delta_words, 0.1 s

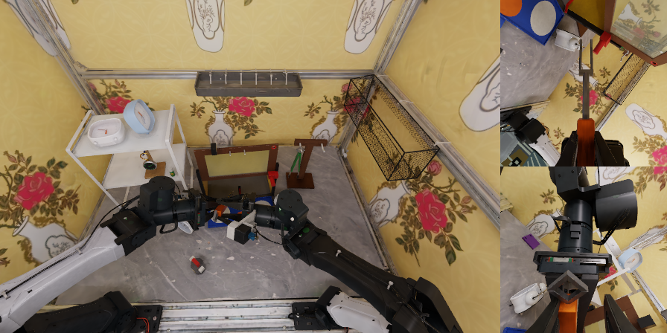R -75 505 277, -99 0 15, 9 -82 56, 40. L -82 547 315, 84 38 38, 10 -80 59, 16. Camera 801, 1 76 65, 100 -1 0

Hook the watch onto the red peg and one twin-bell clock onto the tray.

R right 22 down 14 near 16 tipnear 3 ccw 3 tipright 2 open 1 L right 1 up 5 away 1 tipaway 1 tipright 1 close 16
